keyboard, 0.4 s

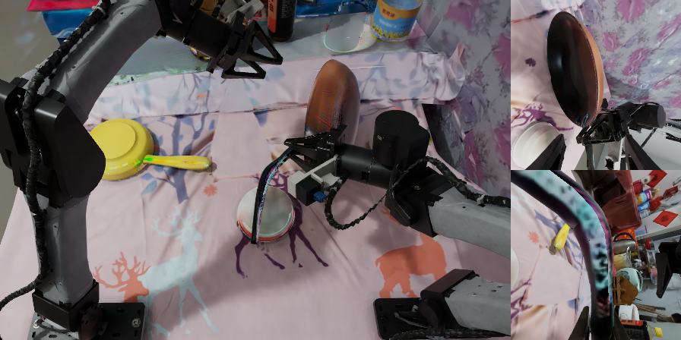R 63 537 344, -86 26 43, -7 -91 40, 18. L 19 449 453, 86 49 -11, 45 -85 -29, 56. Camera 722, 0 87 49, 100 0 0

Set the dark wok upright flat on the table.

R> d3 r1 s1 x18 L> d17 f7 s2 k1 e2 l2 x2
